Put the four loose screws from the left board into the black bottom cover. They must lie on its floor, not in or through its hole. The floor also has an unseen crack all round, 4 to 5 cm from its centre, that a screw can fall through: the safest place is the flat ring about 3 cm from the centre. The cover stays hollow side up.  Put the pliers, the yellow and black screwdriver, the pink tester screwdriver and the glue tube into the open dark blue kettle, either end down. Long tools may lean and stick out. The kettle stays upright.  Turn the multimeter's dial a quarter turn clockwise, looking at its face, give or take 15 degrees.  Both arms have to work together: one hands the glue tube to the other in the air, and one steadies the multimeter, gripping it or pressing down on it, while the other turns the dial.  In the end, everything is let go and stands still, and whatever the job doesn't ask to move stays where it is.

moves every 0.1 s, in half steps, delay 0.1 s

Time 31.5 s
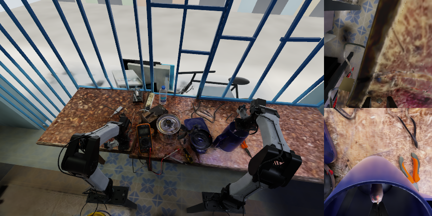C549 R620677357506596527599497488004 L441711338507600499482502598020

R492550498490500504500 L502504504
R492550494488500505500 L502504502
R492540492490500504500 L502504500
R492530492492500502500 L502504500
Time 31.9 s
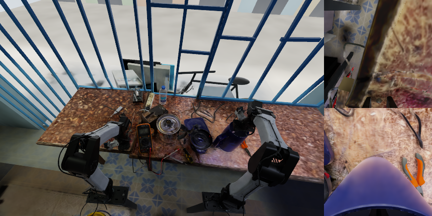C549 R620681357505597525599498488004 L441711338507600499482502598020

R492522492492500502500 L502504500
R494518492494500502500 L502504500
R494518490492500502500 L502504500
R494518490492500502500 L502504500
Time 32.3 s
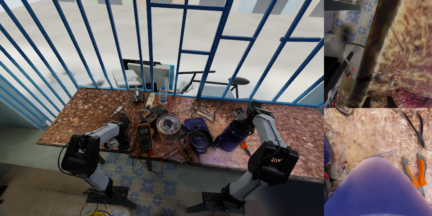C549 R620682358505597525599498488004 L441711338507600499482502598020

R494516490492500502500 L502504500
R494514490494500502500 L500504500
R496508492 L500504500
R498502494 L500504500
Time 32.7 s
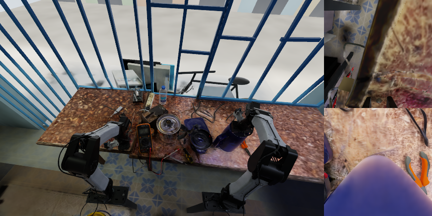C549 R619684357504597523599498488004 L441711338507600499482502598020

L502504500
L502504500
L502504500
L502504500
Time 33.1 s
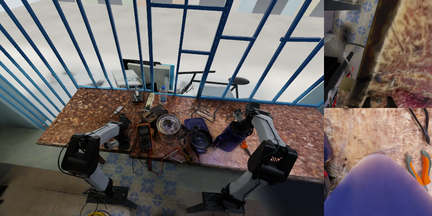C549 R619684356504597522599499488004 L441711338507600499482502598020

R500498502500500500514 L502504500500500498487
R500498502500500500512 L502504500500500498487
R502498502502500500506 L500504500500500500494
R502498502 L500504500
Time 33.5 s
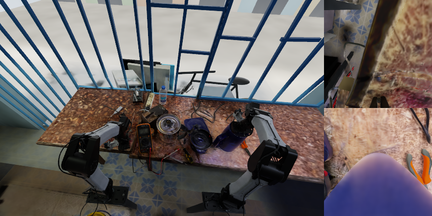C549 R619684356504597522599499488016 L441711338507600499482502598006

R502496504
R502496504 L500504500
R502498504 L500504500500500500494
R502498504 L500504500500500500494
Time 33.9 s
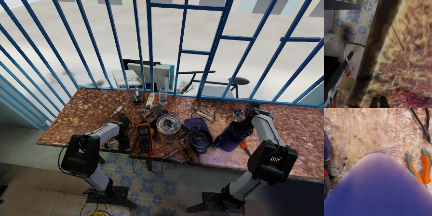C549 R619684356504597522599499488016 L441711338507600499482502598005

R502498502 L498504500500500500495
R500498504 L498504500500500500495
R500498504 L500504500500500500495
R500498500500500500500
R498498496
R498492494 L500498500502500500495
R498484492 L498492500506500500495
R497470488 L498482502510500498495
R497458484 L498472502514500497495
R497442480 L500458502520502497495
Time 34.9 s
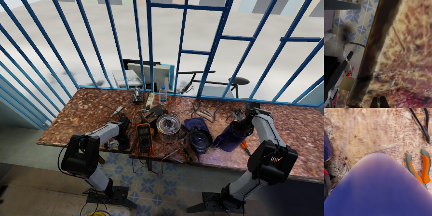C549 R619682356504597522599499488016 L441711339508600501482500598005

R493432472 L502442502524502497495
R492416466502500500500 L500448498520502497495
R490406460504498500500 L498464496512500497495
R496390466512500495500 L498482492
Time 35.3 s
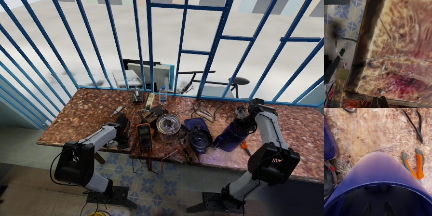C549 R619672355505597524599498488016 L441706340509599512482490598005

R501380474518500493500 L498488490
R501414480514498495500 L500486490
R497450480506498498500 L500486490
R495486478 L500486490
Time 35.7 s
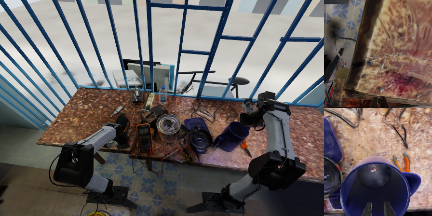C549 R620658354509594533599496487016 L441706340509599512482490598005

R493496482 L500488492
R495494486 L500494492
R497494488 L498500494
R498494490
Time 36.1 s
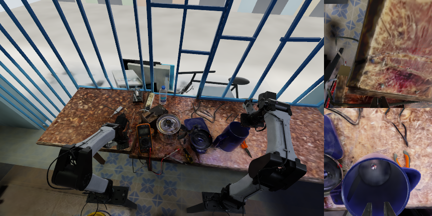C549 R620658353508595531599496487016 L441704339509599512482490598005

R498492494
R498492496
R498494498
hold
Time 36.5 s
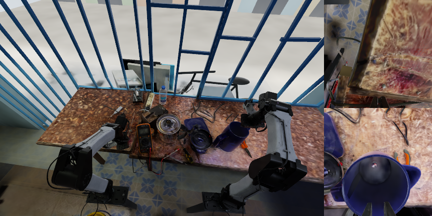C549 R619657352507595531599496488016 L441704339509599512482490598005

hold
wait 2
R531492517522500503500 L502486496504508506495
R562484533542498506500 L504474492509516512495
R599492523552500501510 L525462485513538519495
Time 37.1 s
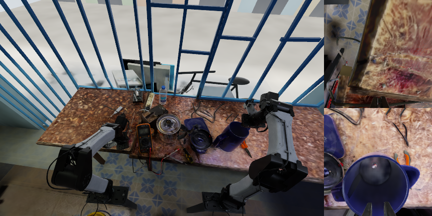C549 R625656352506591540599500485018 L442702339509599514486487598005

R615502516552498497510 L545456482515560527495
R605518511548492494511 L573458478516582535495
R597524513546486492505 L587458482518596539495
R573540517544478492507 L603456483524604541495
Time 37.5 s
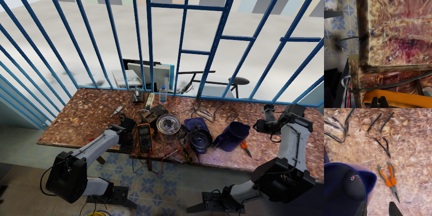C549 R643661349507582557598504482031 L457695335503598519531481593005

R559550519544472492505 L609458481528606541495
R543574516544468492507 L619464474532606541495
R535594512544464492500 L627468472536606540495
R528616499544466490500 L641476471538606538495
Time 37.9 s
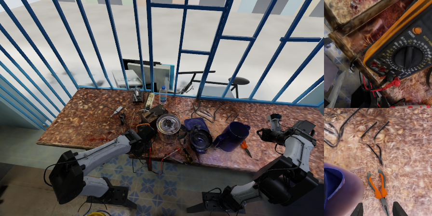C549 R650674347501571570600506493039 L480689329502595531581480555005

R525628489541466488500 L653478473540604534495
R519626479539470488500 L663480484541598530495
R515614477537474484500 L674480496543592524495
R503600474531478486500 L679482517543582518495
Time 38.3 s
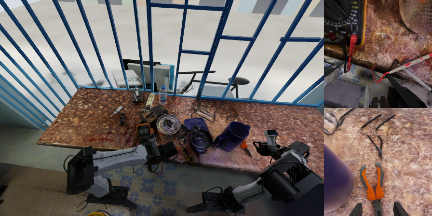C549 R653693341495562578600506502039 L504688323507591541599488509005

R490596468524482491500 L682484533541574514495
R489562483518486495500 L683484557540564508495
R488534495512490497500 L686484571540558504495
R490512506510492498500 L682484583538552498495
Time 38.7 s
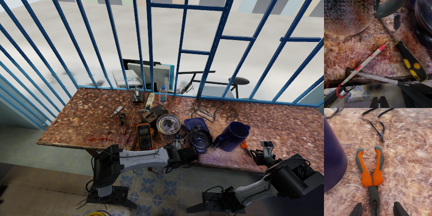C549 R653704337493556583600501508039 L537687329519584550595496470005

R488510507506494500500 L681484591538548494495
R484514505504494504500 L671488600538544490495
R482516503502496506500 L660492612535538488495
R484516501502496506500 L638498617533534486495
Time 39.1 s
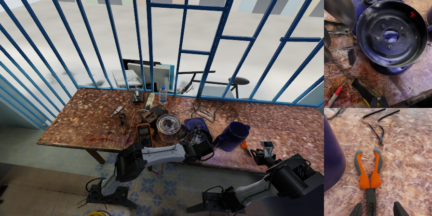C549 R653703337493554584600499509039 L559687340531577555588499452005

R488516499500498506500 L626502614531532484495
R494508500 L603504603527526485495
L591502594527522485495
L572510573523518485495
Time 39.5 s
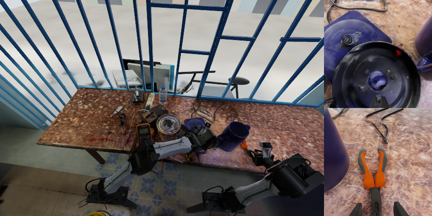C549 R652705337491554584599501510039 L574689358542569559581502441005

L557518557519514487495
L542532536514510489495
L535538522512506489495
L527540513508504492495
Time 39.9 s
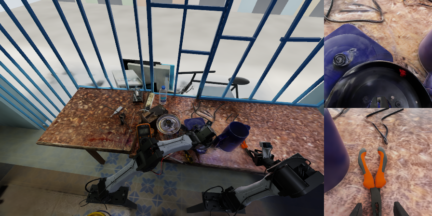C549 R652705337491554584599501510039 L577694362545566560578504438005

L520546507506502494495
L516540507504502494495
L514532505504500496495
L516520507504500494495
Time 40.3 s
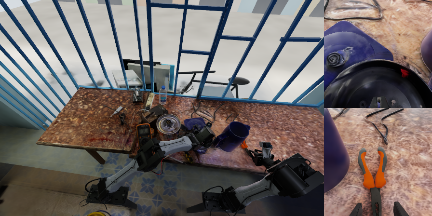C549 R652705337491554584599501510039 L577698362545566560577505437005

L518512507506500492495
L518512509506500492495
L518512507504500494495
L514514505
